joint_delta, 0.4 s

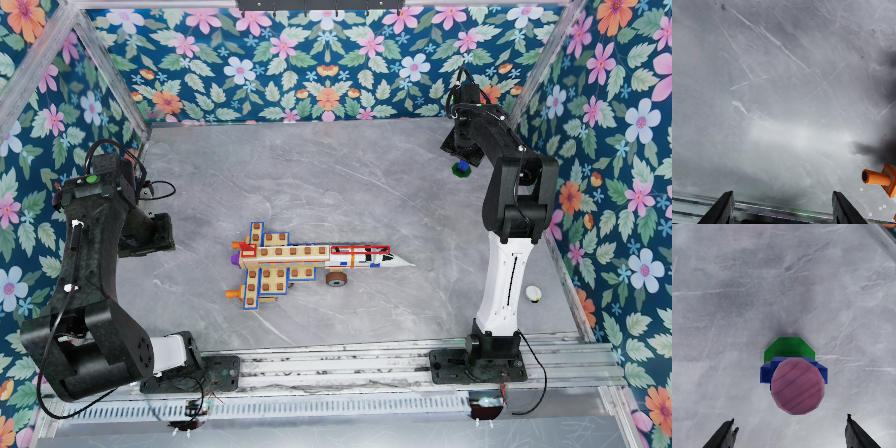R joints -2 128 111 -49 17 36, 530 -366 97, 35 -30 -89, -65 -76 0, 64. L joints 15 73 66 -74 2 6, 224 365 173, 13 3 -99, 17 -99 -1, 54. Camera -148 10 877, 51 -2 -86, -3 -100 1

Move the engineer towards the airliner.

R492501505512510502501 L500500500500500500499
